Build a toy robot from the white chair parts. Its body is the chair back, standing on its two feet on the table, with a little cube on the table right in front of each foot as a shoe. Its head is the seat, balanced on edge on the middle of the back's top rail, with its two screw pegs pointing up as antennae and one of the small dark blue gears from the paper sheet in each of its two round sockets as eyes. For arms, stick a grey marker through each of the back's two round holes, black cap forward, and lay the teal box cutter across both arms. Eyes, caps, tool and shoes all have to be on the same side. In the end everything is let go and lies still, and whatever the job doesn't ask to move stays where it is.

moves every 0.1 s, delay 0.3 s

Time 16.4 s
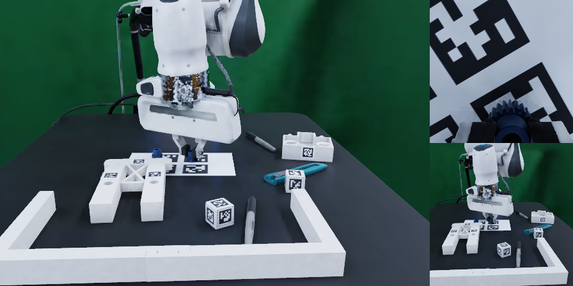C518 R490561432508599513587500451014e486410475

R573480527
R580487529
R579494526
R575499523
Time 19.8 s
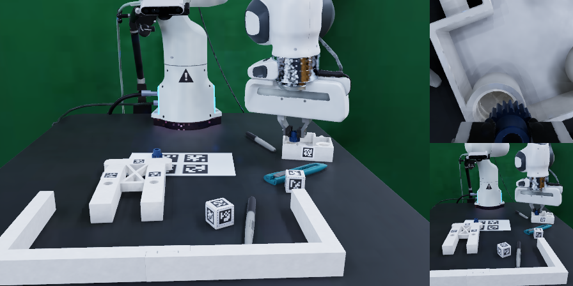C518 R540558447508599512587499451014e502409482

R498499502
hold
hold
hold
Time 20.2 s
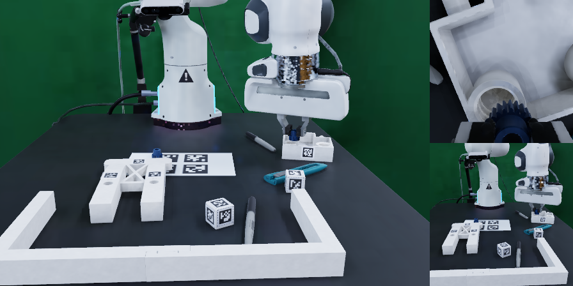C518 R540557447508599511587499451014e502409483

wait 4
R500502500
R500503500
R500505500
R499506500
R499506500
R499507500
R499506500
R500506500
R500506499
R500506499
R500506499
R500506499
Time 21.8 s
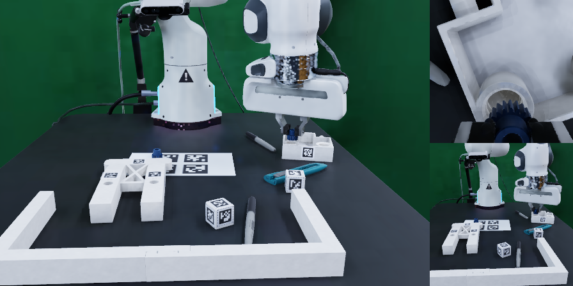C518 R539557447508599511587499451014e502409483

R501506500
R501505500
R502504499
R502502499
R503500498
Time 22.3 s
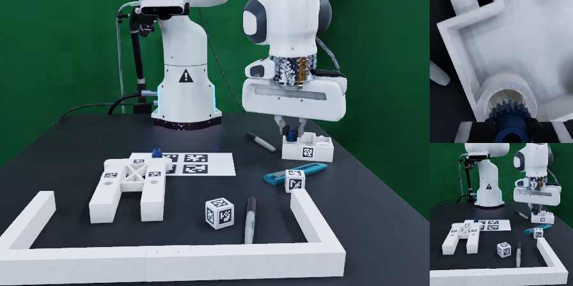C518 R539558447507599511587499451014e502409482

R502499498
R502499498
hold
hold
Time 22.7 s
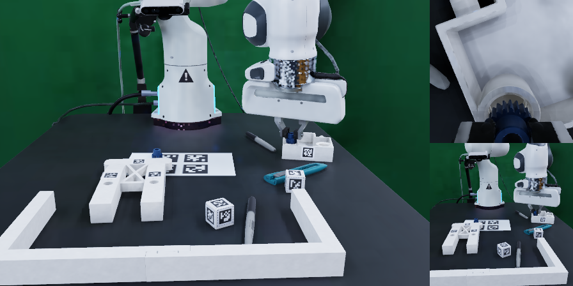C518 R539559447508599511587499451014e503410481

hold
hold
hold
R499501501
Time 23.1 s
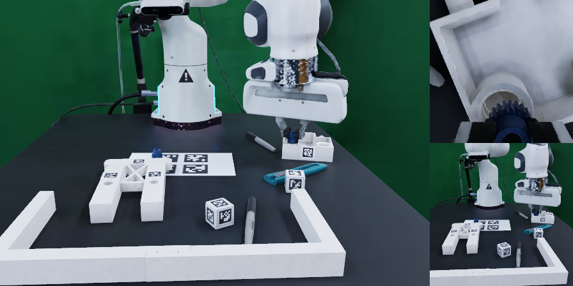C518 R539559447508599511587499452014e503410481

R499503501
R499505502
R499506502
R500507501501501501500
R500506500
R501505499
R500503499
R500502499
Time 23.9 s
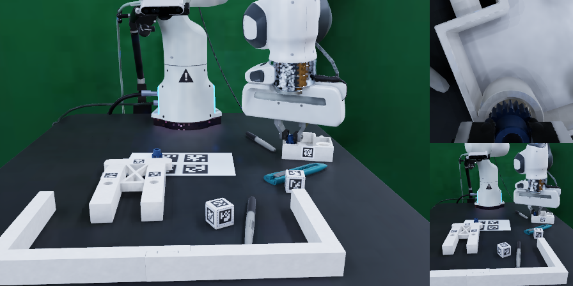C518 R539561448507599513588500452014e503411479

hold
hold
hold
hold
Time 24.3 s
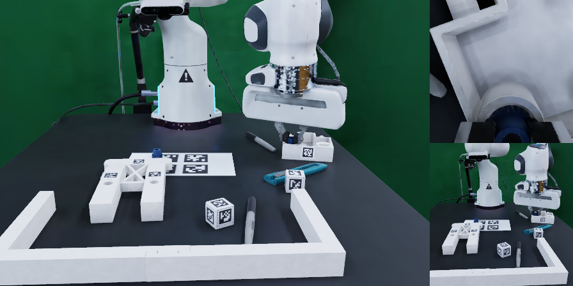C518 R539561448507599513587500451014e504411479

R501500500499500500514
R501500501499500500511
R500500501500501500505
hold
hold
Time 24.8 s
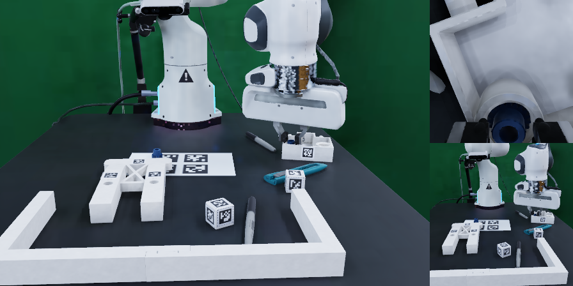C518 R539561447507599512588500452025e504411479

hold
R499499501
R500498501
R500495501
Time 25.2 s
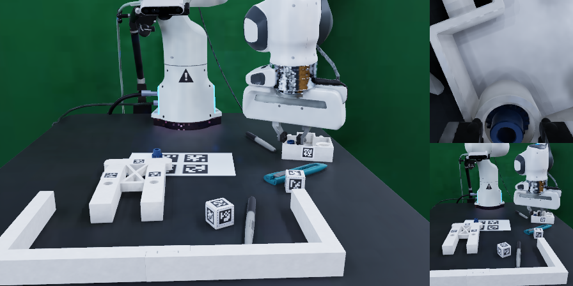C518 R539562447507599512587500451025e504411479

R500492502499500500500
R500490502
R500487502
R499486502
R499485502
R498485502498499501495
R498486502499499501495
